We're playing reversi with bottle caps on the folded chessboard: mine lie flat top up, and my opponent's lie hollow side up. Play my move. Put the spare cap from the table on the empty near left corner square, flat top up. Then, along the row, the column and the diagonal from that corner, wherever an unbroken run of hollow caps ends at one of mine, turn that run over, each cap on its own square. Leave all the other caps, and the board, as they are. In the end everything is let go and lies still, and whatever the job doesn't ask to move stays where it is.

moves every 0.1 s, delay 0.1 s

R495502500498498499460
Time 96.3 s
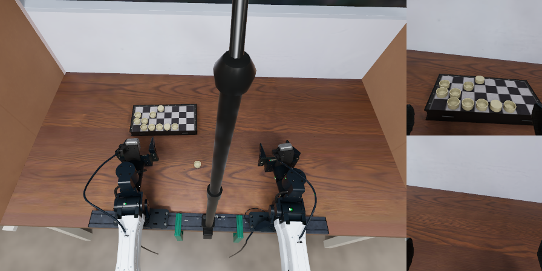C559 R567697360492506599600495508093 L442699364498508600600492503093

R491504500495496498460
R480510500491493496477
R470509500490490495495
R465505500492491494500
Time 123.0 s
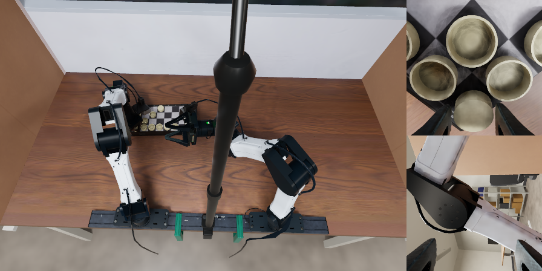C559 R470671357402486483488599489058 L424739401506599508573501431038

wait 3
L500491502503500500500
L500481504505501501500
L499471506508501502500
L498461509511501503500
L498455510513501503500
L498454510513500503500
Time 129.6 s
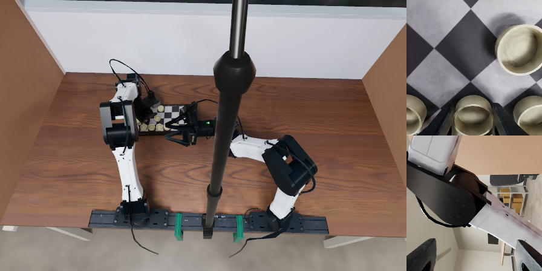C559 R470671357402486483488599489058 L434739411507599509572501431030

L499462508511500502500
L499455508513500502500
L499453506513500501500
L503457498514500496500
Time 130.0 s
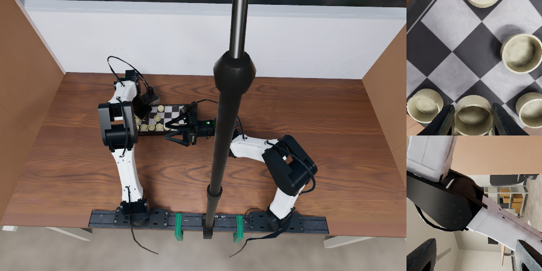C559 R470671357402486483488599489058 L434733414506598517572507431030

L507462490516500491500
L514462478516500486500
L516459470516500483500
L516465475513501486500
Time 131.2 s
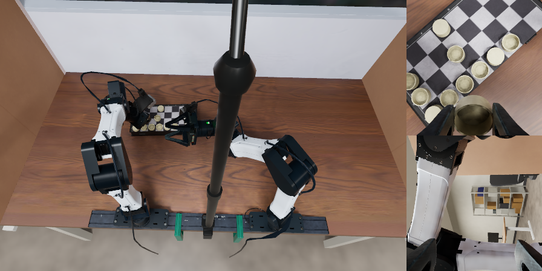C559 R470671357402486483488599489058 L444709394532583547575508435030

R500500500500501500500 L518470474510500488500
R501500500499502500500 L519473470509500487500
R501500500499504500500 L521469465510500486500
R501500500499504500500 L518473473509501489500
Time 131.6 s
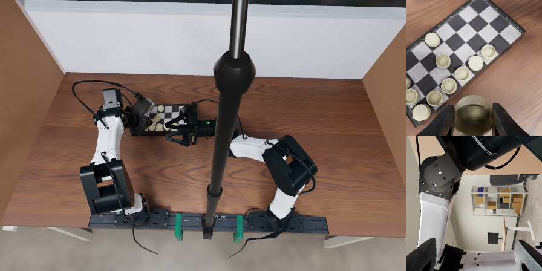C559 R470671357402486483488599489058 L448701386539574554576507436030

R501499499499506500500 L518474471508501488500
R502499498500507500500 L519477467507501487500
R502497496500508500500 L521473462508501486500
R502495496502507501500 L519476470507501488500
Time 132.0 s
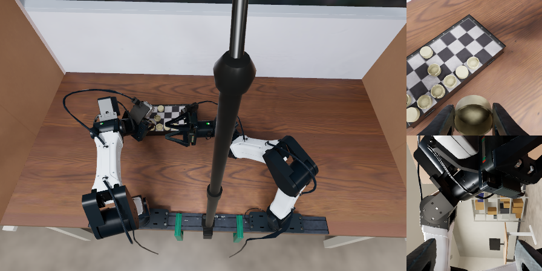C559 R470672359401487488489598487058 L452693377545565561577506437030

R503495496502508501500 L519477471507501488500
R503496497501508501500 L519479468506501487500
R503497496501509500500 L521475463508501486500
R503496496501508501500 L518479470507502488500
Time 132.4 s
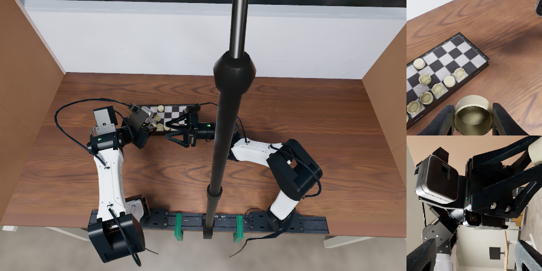C559 R471672358401488495489598487058 L456685368551555566578504437030

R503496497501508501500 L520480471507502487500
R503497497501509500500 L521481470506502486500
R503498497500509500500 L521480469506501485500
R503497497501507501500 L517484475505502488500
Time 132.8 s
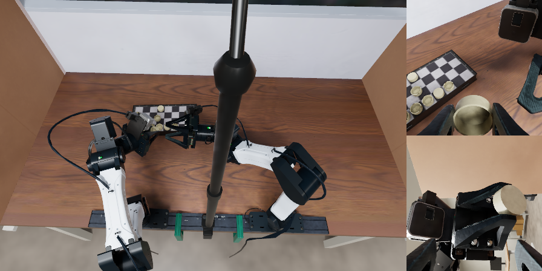C559 R471672358401489502488598487058 L461677360556543571578503437030

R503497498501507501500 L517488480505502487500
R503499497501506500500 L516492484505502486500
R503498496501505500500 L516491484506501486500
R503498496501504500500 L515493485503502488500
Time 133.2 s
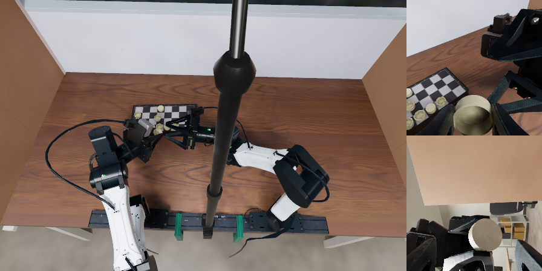C559 R471671359401488508488598487058 L465671354559530575578502438030

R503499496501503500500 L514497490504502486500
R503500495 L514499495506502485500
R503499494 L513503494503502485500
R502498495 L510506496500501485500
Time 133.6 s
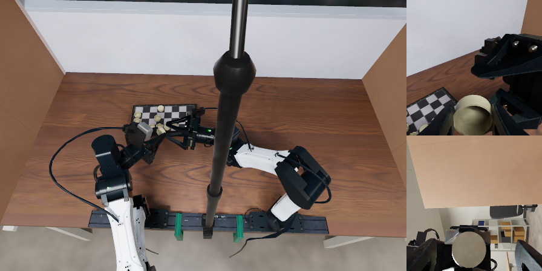C559 R472671359401489510487598488058 L468668353563514577577502436030

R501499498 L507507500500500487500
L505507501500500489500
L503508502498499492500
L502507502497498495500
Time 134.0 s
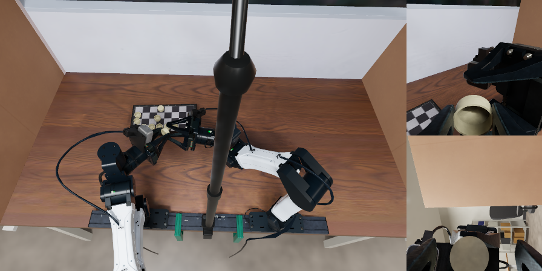C559 R472671358401488511487599489058 L471668353566504575575496434030

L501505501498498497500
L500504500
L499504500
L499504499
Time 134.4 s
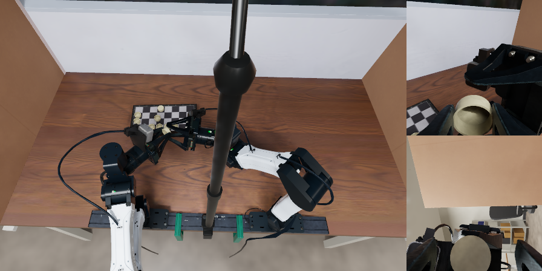C559 R472671358401488511487599489058 L471668354566504575575492435030

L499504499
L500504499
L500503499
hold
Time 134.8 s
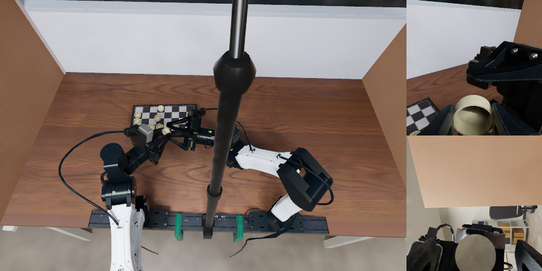C559 R472671358401488511487599489058 L471669354565504576576491435030

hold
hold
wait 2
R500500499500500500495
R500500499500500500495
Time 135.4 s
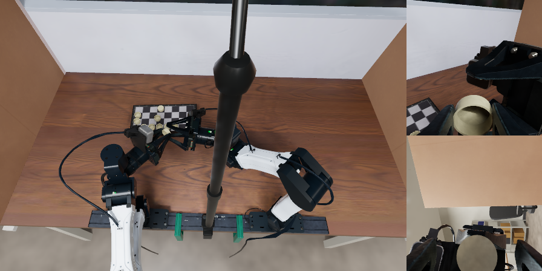C559 R472671358401488511487599489057 L471669354565504576576491436030

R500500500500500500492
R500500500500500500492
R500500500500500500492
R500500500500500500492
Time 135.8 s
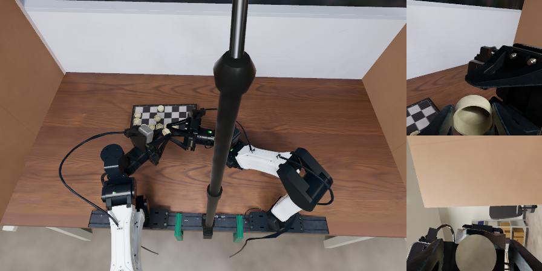C559 R472671358401488510487599489046 L471669354565504576576491436030

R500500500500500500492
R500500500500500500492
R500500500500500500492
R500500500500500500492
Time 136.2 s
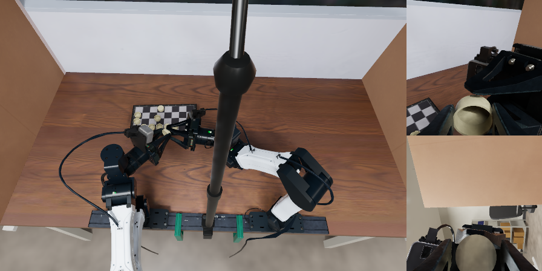C559 R472671358401488510487599489033 L471669354565504576576491436030

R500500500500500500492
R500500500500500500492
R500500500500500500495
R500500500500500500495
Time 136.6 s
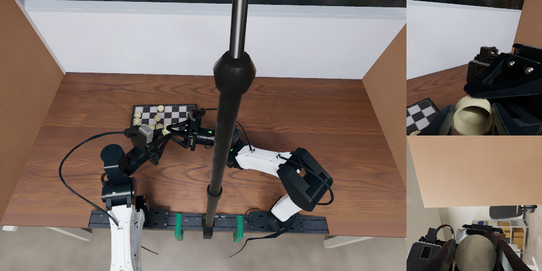C559 R472671358401488510487599489029 L471669354565504576576491436030

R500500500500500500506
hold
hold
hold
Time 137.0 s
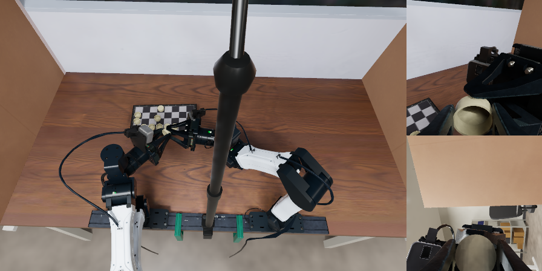C559 R472671358401488510487599489029 L471669354565504576576491436030

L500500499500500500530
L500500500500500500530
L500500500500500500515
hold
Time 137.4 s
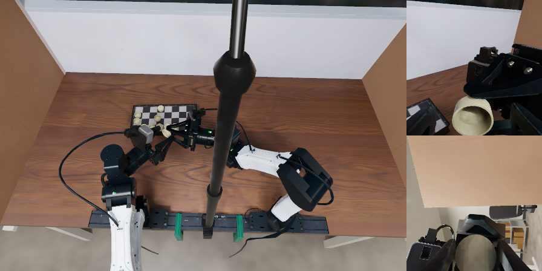C559 R472671358401488510487599489029 L471669354565504576576492436058

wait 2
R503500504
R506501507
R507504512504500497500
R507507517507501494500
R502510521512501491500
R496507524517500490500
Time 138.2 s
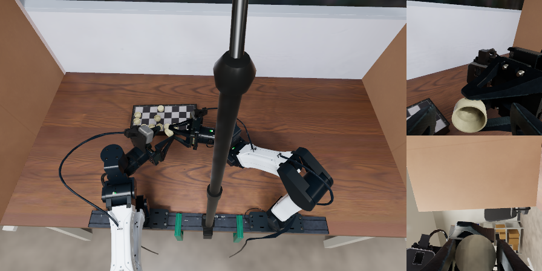C559 R474675361401495512493599489029 L471669354565504576576492436058

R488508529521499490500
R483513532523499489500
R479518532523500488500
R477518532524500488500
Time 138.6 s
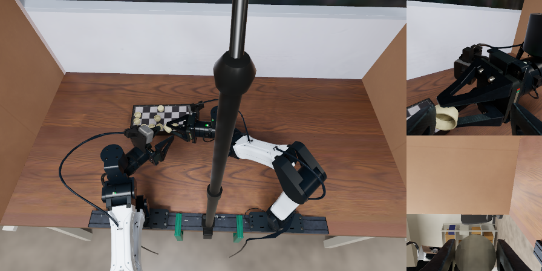C559 R470681368401508512509600502029 L471669354565504576576492436058

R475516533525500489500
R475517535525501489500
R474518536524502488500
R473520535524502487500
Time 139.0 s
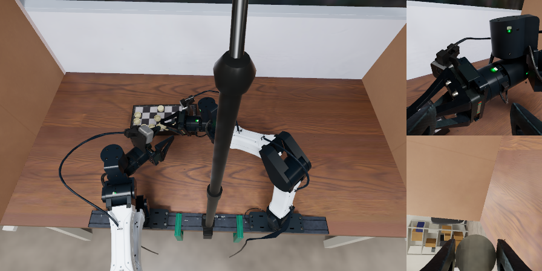C559 R464689378403521514524595520029 L471669354565504576576492436058

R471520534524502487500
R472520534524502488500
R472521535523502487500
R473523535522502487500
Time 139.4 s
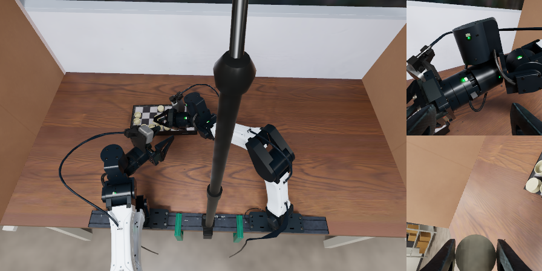C559 R456696387408534519539585537029 L471669354565504576576492436058

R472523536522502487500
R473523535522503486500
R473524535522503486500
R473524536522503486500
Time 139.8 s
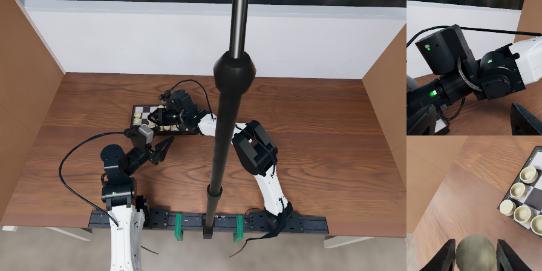C559 R448704396414544527551569550029 L471669354565504576576492436058

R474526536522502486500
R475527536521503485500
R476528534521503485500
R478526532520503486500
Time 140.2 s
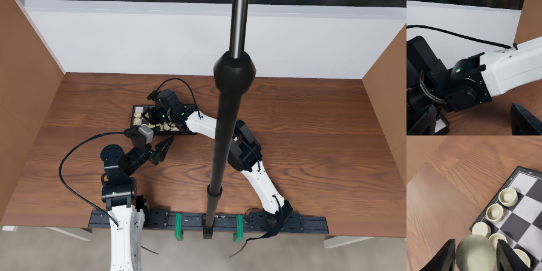C559 R440712405422551537562550561029 L471669354565504576576492436058

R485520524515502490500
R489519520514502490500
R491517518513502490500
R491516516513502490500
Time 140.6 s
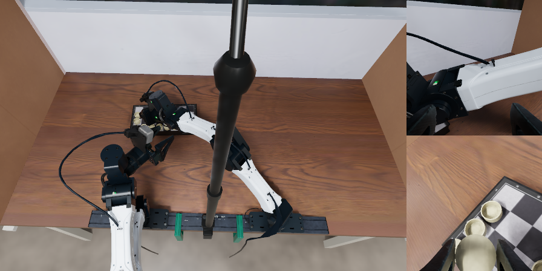C559 R435718411429555545567532566029 L471669354565504576576492436058

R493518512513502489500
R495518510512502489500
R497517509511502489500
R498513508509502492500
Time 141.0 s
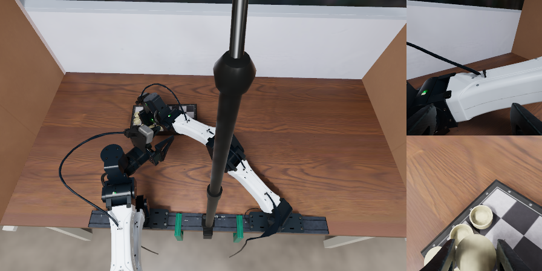C559 R433722413436557552571517569029 L471669354565504576576492436058

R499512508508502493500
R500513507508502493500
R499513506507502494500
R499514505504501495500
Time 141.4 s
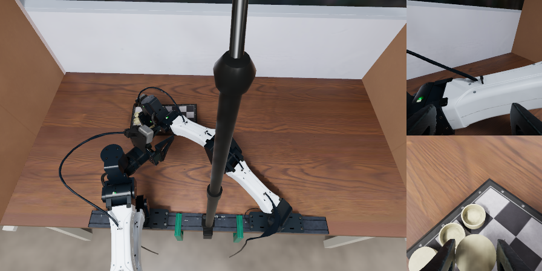C559 R433724414441558556572506569029 L471669354565504576576492436058

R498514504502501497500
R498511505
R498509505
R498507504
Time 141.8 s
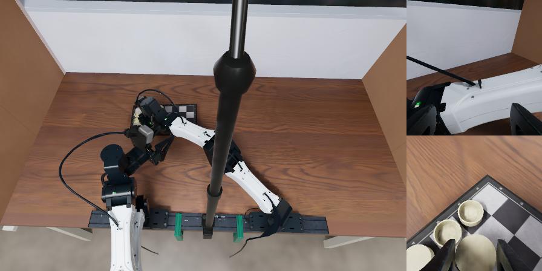C559 R433726414443559558572502569029 L471669354565504576576492436058

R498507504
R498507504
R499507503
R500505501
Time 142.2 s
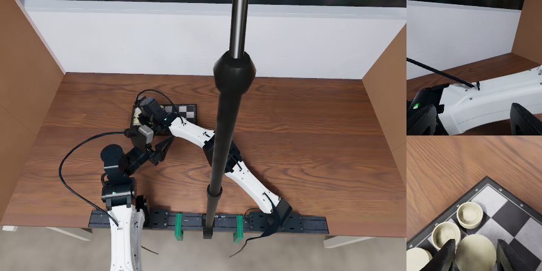C559 R433727415443558558572502569029 L471669354565504576576492436058

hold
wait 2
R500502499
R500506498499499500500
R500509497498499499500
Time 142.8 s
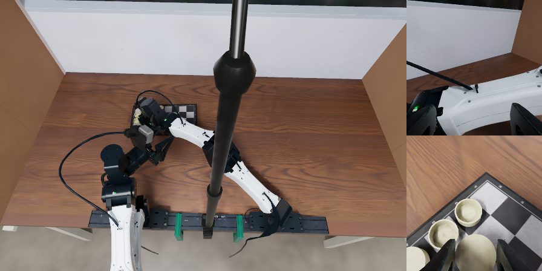C559 R433728415444559558573501569029 L471669354565504576576492436058

R500513496497498498500
R500514496497498498500
R499513497
R498510497
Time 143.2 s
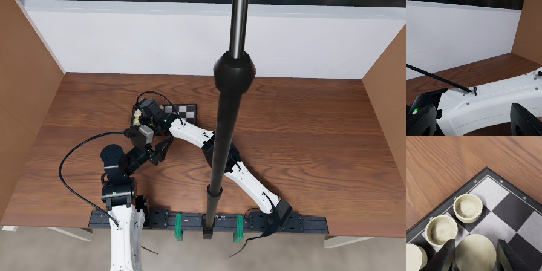C559 R433730415445560558573501569029 L471669354565504576576492436058

R498507497
R498505497
R498504497
R498504497
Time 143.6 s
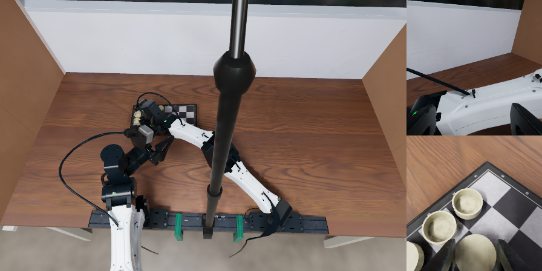C559 R433732414445561557573501569029 L471669354565504576576492436058

R498504497
R498504497
R498504497
R498504498
R499505498
R499504498
R500502499
hold
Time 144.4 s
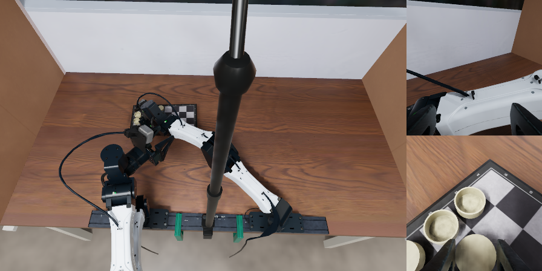C559 R433733414444561556572502569029 L471669354565504576576492436058

hold
hold
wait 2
R501502500
hold
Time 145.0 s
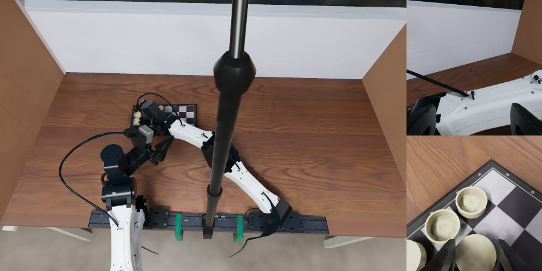C559 R432733414444561556572502570029 L471669354565504576576492436058

hold
hold
R501500500500500500514
R501500500500500500514
R500499500500500500508
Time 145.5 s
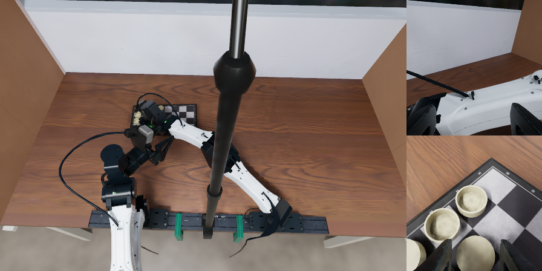C559 R433734414444561556572502570038 L471669354565504576576492436058

R500496501
R500496501
R499496501
R499487501501500502500
R498477502503501503500
R498467502504501505500
R497458503505501506500
R498452502505501506500
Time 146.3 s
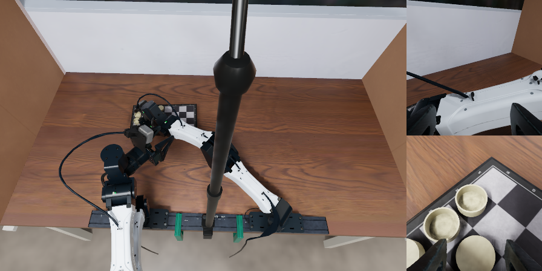C559 R432734414444561556572502570042 L471669354565504576576492436058

R497444503505501507500
R501444503504501506500
R505448504503501504500
R514458506501502502500
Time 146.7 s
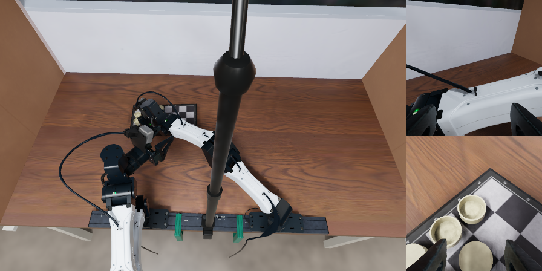C559 R432729414443559557571502570042 L471669354565504576576492436058

R520465508501503501500
R527476509499503499500
R530484511499503498500
R526486510
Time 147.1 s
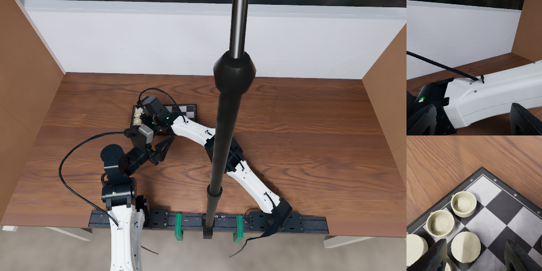C559 R437727414445562556573502569042 L471669354565504576576492436058

R520487508499502499500
R514484506499501500500
R510482505499501500500
R509481504
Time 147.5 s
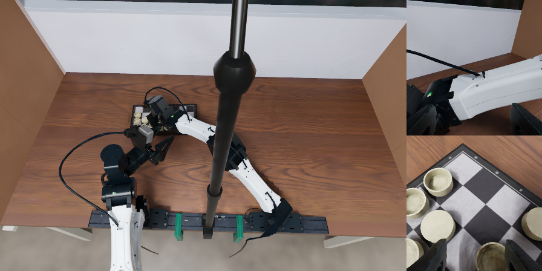C559 R443731415449567555574501567042 L471669354565504576576492436058

R507481505500501501500
R506483505500501500500
R505485505500501500500
R503482507501501501500
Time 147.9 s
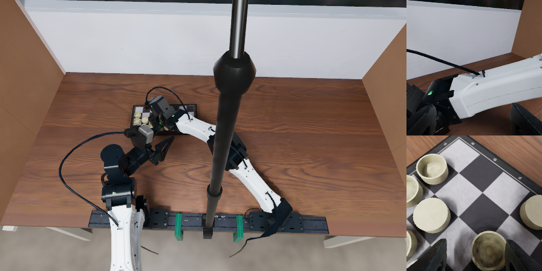C559 R445734415451570553574501567042 L471669354565504576576492436058

R501482508
R501484508501502502500
R501486507
R501488507
